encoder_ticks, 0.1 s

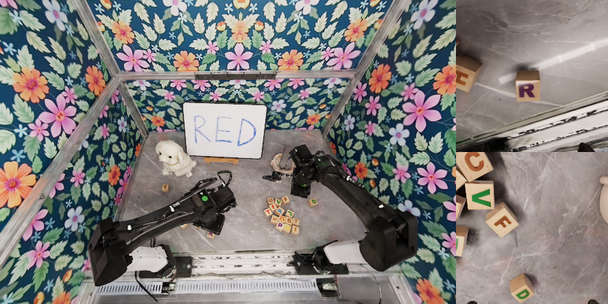R joints 18 81 67 -64 7 -57, 274 -238 153, 22 -5 -97, 94 -26 23, 69. L joints -56 75 58 -71 0 -35, 121 128 128, 1 -1 -100, -37 -93 1, 59. Camera -100 61 875, 62 -1 -79, -2 -100 0
2252,2968,2813,1318,2123,1402,69,1408,2900,2713,1239,2045,1651,59

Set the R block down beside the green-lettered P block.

2257,3013,2857,1252,2088,1245,62,1410,2902,2698,1235,2049,1653,59
